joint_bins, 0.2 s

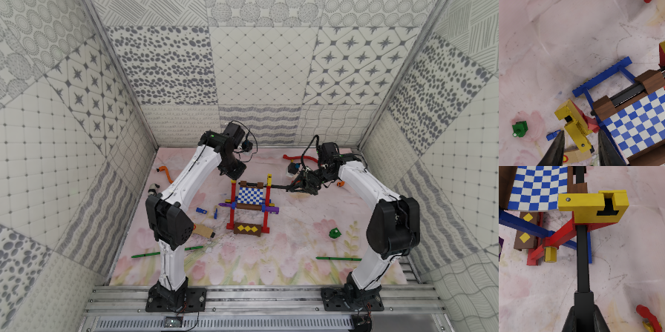R joints 11 102 86 -57 -41 -67, 359 -124 166, 8 69 -72, 99 -11 1, 16. L joints -28 114 121 -79 0 12, 388 108 222, 27 -17 -95, -63 -78 -4, 33. Camera -118 57 881, 64 -1 -77, 0 -100 0

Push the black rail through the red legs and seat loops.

128 128 128 128 128 128 0 127 129 129 127 122 101 93
